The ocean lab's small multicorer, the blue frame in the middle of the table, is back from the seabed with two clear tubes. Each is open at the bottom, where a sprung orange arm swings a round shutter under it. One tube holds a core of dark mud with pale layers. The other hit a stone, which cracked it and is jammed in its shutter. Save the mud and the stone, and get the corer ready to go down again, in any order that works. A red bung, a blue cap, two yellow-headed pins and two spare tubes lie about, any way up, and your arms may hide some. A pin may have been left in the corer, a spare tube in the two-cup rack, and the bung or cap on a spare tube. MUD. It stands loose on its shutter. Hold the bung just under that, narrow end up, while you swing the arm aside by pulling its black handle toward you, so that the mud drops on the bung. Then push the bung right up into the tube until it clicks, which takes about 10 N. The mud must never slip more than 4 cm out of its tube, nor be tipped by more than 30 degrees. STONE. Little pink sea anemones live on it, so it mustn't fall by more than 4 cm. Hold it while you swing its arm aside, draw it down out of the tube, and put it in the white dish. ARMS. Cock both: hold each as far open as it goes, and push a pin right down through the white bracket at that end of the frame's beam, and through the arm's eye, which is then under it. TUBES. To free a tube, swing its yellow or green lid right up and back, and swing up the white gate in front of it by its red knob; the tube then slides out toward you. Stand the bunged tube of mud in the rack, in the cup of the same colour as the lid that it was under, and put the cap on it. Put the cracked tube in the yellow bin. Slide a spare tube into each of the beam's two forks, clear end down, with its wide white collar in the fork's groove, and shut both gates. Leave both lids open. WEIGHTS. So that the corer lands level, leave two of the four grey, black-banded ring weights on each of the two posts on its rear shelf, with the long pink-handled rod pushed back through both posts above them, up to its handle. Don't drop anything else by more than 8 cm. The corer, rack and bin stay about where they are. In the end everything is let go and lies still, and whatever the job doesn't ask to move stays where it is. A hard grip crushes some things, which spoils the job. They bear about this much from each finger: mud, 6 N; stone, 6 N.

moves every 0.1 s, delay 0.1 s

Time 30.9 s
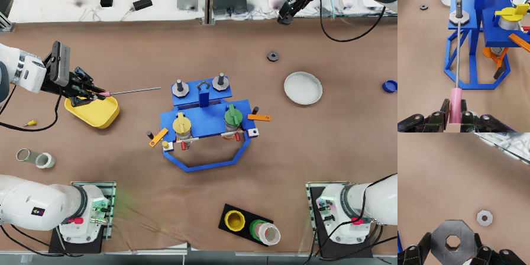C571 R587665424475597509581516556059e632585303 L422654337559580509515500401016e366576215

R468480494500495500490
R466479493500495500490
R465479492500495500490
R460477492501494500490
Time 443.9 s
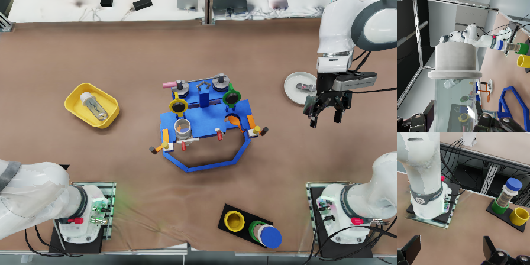C571 R603663307508566425403487479084e686588287 L417632198589500546508598484053e344574269

R517502522505498493500 L537502498485502491490e494503499
R518503523506498492500 L542504498483502490490
R516502520505498492500 L534504498486502492490
R515502519505498492500e492497504 L535506499486501492490
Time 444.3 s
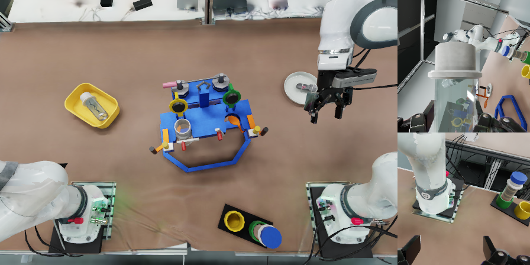C571 R605665311510568427403491478084e685588288 L429633200587498548516595474053e344574266

R515502519505498492500e492497504 L537507499486501491490
R516503520505498492500 L542509500485501490490
R514501517504499493500 L534509498487502493490
R512499513503499494500 L535512500488502493490
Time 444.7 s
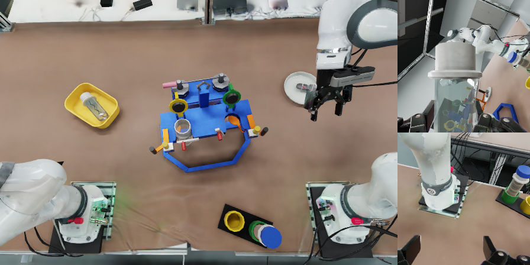C571 R606666314513570430403495477084e684588289 L440634203586496552525590465053e344573261

R511497511503499495500 L537513500487502492490
R511497509503499495500 L542514501486501491490e519491476
R511497509502499495500 L534513500488501493490e519491480
R511497508502499495500 L535516501488500493490
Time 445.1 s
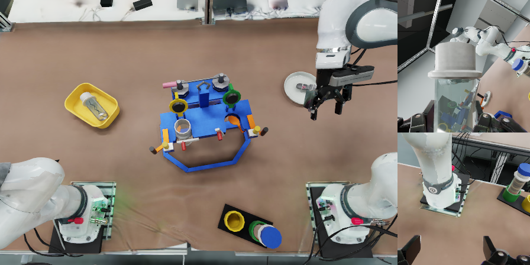C571 R607666315513570430403495477084e684588289 L450636206584493554534584458053e346572256

R510496508502499495500 L537518502487501493490
R510496509502499495500 L541518503486501491490
R510497509502499495500 L533516501488501494490
R510497509502500495500 L534517504488500493490
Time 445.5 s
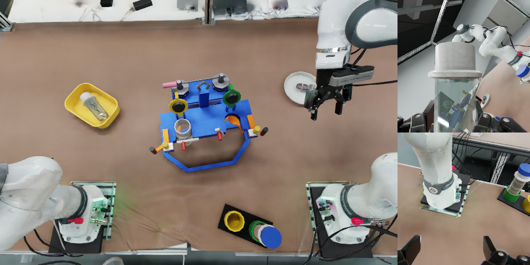C571 R607666315514570430403495477084e684588289 L461639210582491557542578453053e353569249

R510497508502500495500 L535517505488500492490
R510497508502500496500 L540517506486500491490
R510496508502499496500 L533515503488500493490
R510496508502499496500 L534517504488500494490
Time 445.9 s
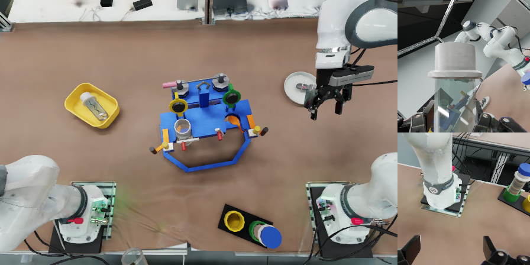C571 R607666315514570430403495477084e684588289 L471643216579489560549570449053e361568243

R510496508502499496500 L536517505488499493490
R510496508502499496500 L539517508487499491490
R510496508502499496500 L531514505489499492490
R508497507502500496500 L532515507489498492490
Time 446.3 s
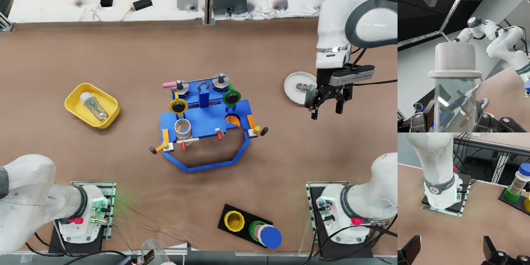C571 R608666316515570430403497476084e684588289 L480646222577488563555563445053e372566239

R505498505502500497500 L533516508489498491490
R502499502 L537516512488497490490
L531515508489498492490
L532517511489497492490
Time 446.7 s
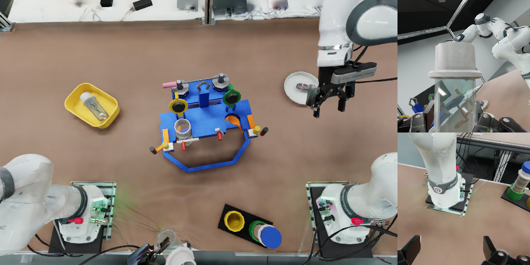C571 R609666317516570431403499476084e683587289 L489650228573486567562554443053e385567237

L533516512490497491490
L535516515489497489490
L529515510491498491490
L529517513491497491490
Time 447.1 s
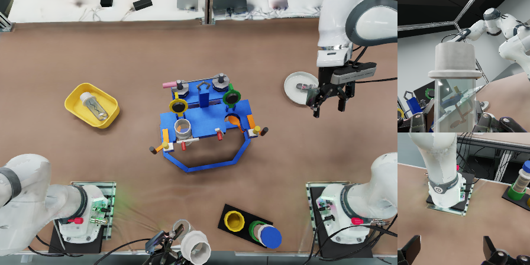C571 R609666317516571431403499476084e683587289 L498654235569485571569545443053e398568238

L530517515491497491490
L534517518490496489490
L528514513491497491490
L528516515492497491490
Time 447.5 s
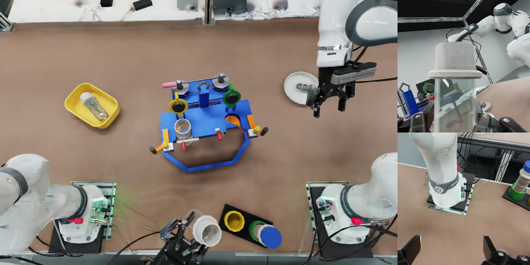C571 R609665317517571431403499476084e683587289 L505658243564483575575537445053e409571239

L529516517492497491490
L531517520492497489490
L526514515493497491490
L526516517493497491490
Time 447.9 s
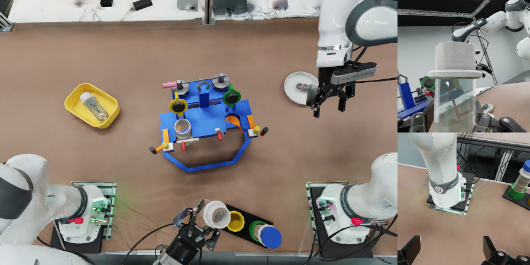C571 R609665317517571431403500476084e683587289 L512662251559482579580529447053e418575242

L527517519493497490490e529517503
L530517522493496489490
L524513515494497491490
L524515514494497491490
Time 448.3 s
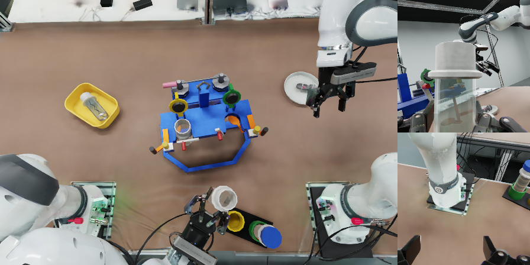C571 R609665317517571431403500476084e683587289 L519666261553481583584522451053e426580244

L525515515495497491490
L527516519495497490490
L528518525495496490490
L528521529495495489490
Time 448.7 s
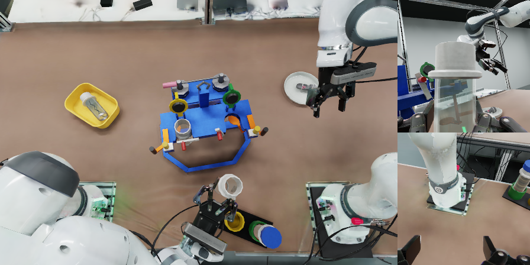C571 R609665317517571431403500476084e683587289 L525670269548480586588516455053e433585246

L525519524495496490490
L524519523495496491490
L524519523495496491490
L523516522496497492490
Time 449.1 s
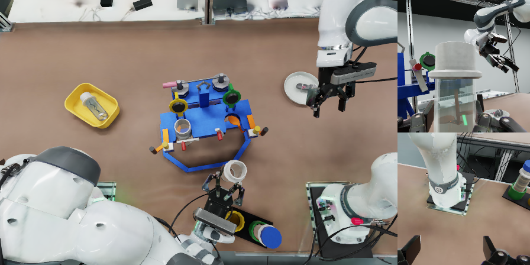C571 R609665317517571431403500476084e683587289 L530675280541479589591509460053e440591249

L521515521496497492490
L517511511496499493490
L514509508496500494490
L512507506496501495490
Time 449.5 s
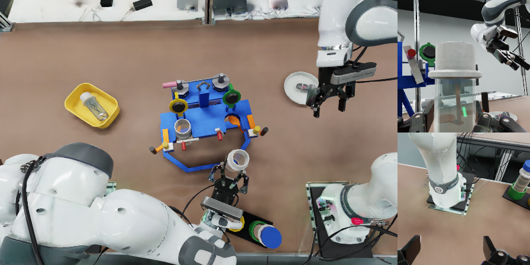C571 R609665317517571431403500476084e683587289 L533679288536478591593505465053e444595252

L510505502497501495490
L509504503497502496490e503504509
L509503503496502496490e502503510
L507503502496502496490
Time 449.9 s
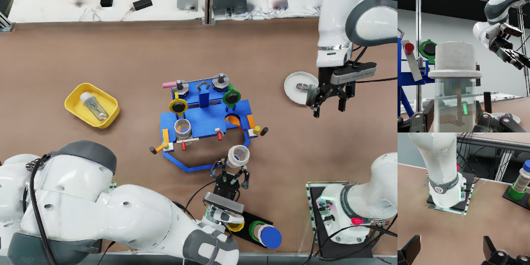C571 R609665317517571431403500476084e683587289 L534680292535477591594505465053e445597253

L506503501496502496490
L506502499496502496490
L505503498496503497490
L505503498496503497490
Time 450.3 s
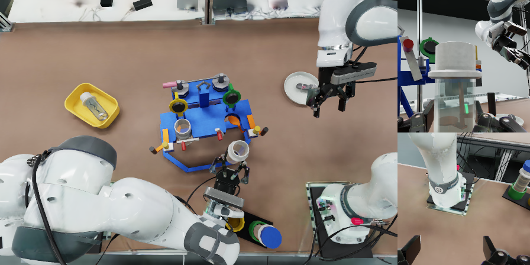C571 R609665317517571431403500476084e683587289 L534679296533477591594504467053e445597255

L505503496496503497490
L505503494496504497490
L506503492496504497490e499499506
L506504491496504497490e499499506
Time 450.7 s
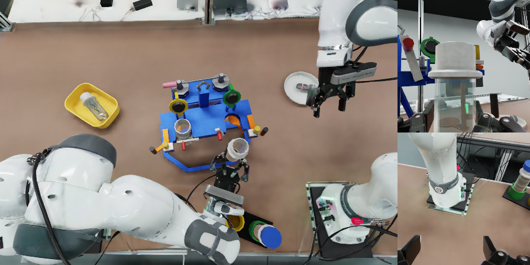C571 R609665317517571431403500476084e683587289 L534679297533477591594504467053e445597256

L505504491496504497490
L504503491496503497490
L504502490496503497490
L504501489497503497490
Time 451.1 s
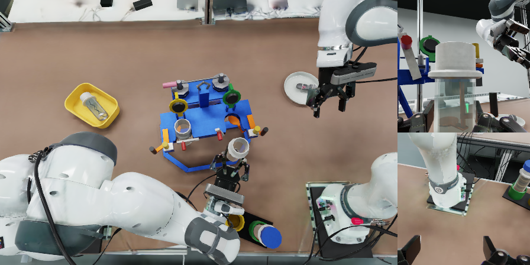C571 R609665317517571431403500476084e683587289 L534680297533477592594504467053e445597257

L504501489497503497490
L504501489497503497490
L504501489497503497490
L504501489497503497490
L503501491497503498490
L502501495498502498490
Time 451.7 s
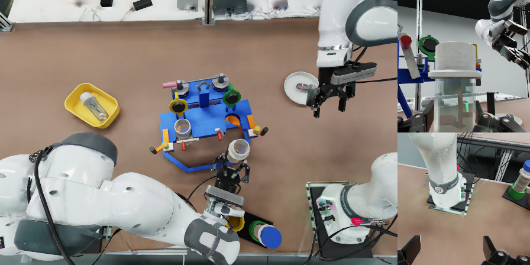C571 R609665317517571431403500476084e683587289 L535680295535478591594502465053e445597257

hold
hold
hold
hold
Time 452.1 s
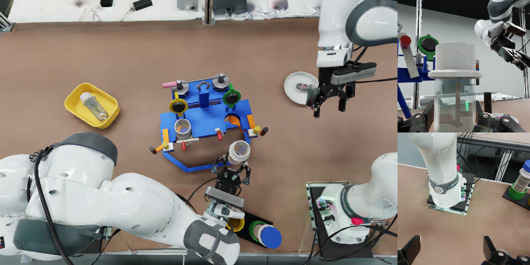C571 R609665317517571431403500476084e683587289 L535680295535479591593500464053e445597257

hold
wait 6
L499499509
L498499516
L497499520
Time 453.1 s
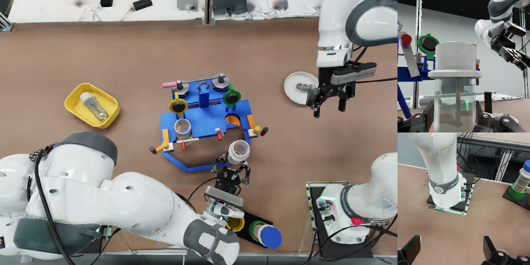C571 R609665317517571431403500476084e683587289 L535680296535479591593500464053e445597258

L497498521
L497497518
L497495515501500500490
L498494512e495495507
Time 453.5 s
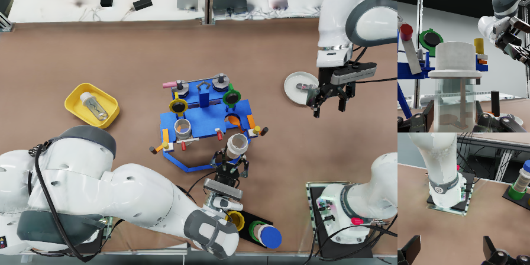C571 R609665317517571431403500476084e683587289 L534681302534479592594500465053e445597261

L498493510e495495507
L498494509
L497494509
L497494507
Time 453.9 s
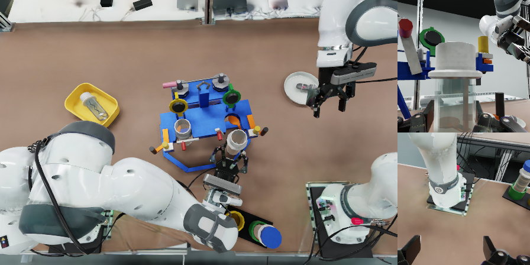C571 R609665317517571431403500476084e683587289 L534681305535478591594500465053e444597263

L498494504
L498494501
L499494500
L499494499
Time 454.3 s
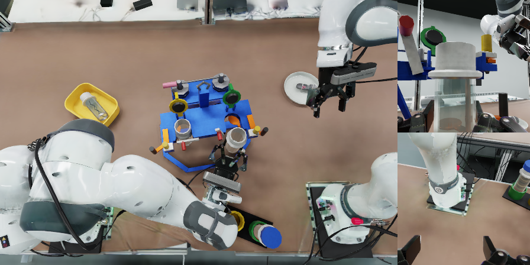C571 R609665317517571431403500476084e683587289 L534681306534478591594500465052e444597264

L499494499
L499494499
L499494500
L499494500
L499495500
L499496500
L499498500
hold
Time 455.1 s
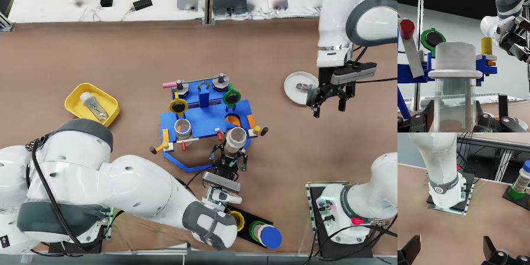C571 R609665317517571431403500476084e683587289 L534680306535478591593500464052e444596264

hold
hold
L499499504
L499498508
L498498514
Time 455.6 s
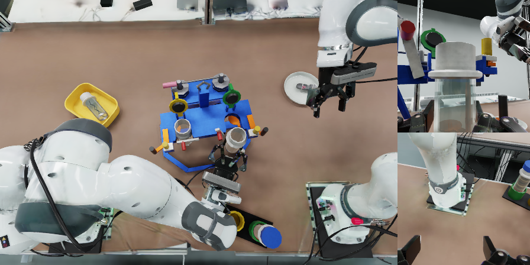C571 R609665317517571431403500476084e683587289 L534680306535478591593500464052e443595264

L497499518
L497499521
L496500522
L496500521e495498515
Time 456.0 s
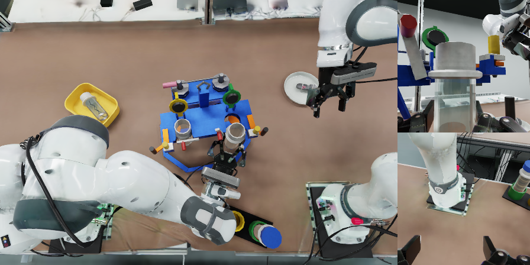C571 R609665317517571431403500476084e683587289 L533680311535479591594500465052e442595266

L497499521e495499516
L497500519
L497500517
L498499513
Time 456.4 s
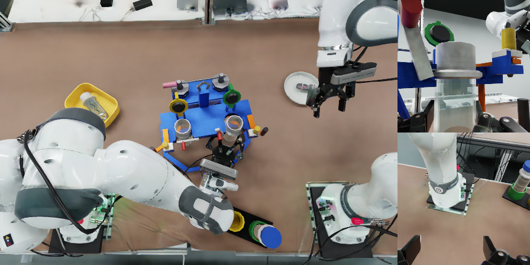C571 R609665317517571431403500476084e683587289 L532680318535478591594501465052e441594269

L500499507
L500499505
L500499506e497500511
L499499508e496501513
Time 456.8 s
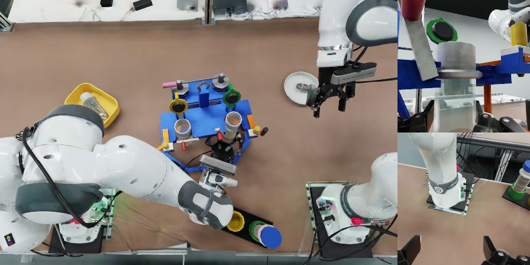C571 R609665317517571431403500476084e683587289 L531680320535478591593501464052e441594271

L498499510
L498499509
L499499505
L499499505
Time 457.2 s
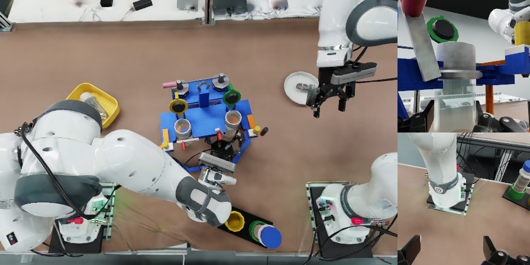C571 R609665317517571431403500476084e683587289 L531680321536479591593500463053e440594273

L499499505
L499499505
L499499505
L499499505
L499499505
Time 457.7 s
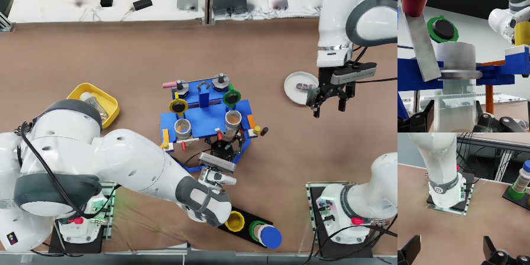C571 R609665317517571431403500476084e683587289 L531680321536479591593500463052e440594273

L499499505
L499499505
L499499505
L499499505
L499499505
L499499505501499500529
L499499505501499500529
L499499505501498500529
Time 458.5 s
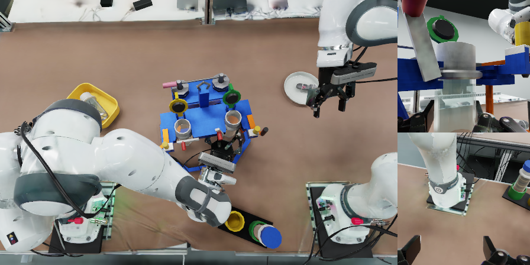C571 R609665317517571431403500476084e683587289 L531679322536478591593500463060e440594274

L500501503500499501522
L504503496500500501510
L506503490
L507504488
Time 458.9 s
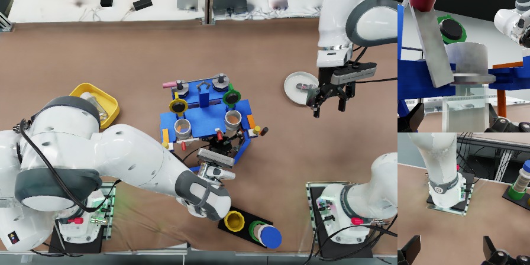C571 R609665317517571431403500476084e683587289 L529679325533477592594500466081e439594275

L507504488
L507504488
L507504488
L507504488
L507504489
L502506484
L498507479
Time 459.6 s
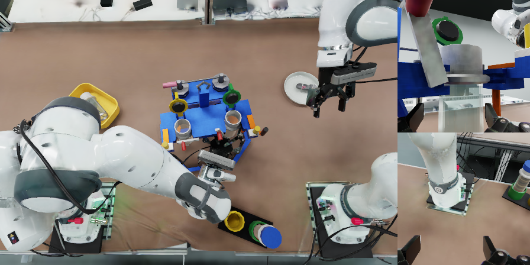C571 R609665317517571431403500476084e683587289 L531679323535478591593500464081e439594274

L493509475
L487511471
L482514468
L479514467499497501500e507507497
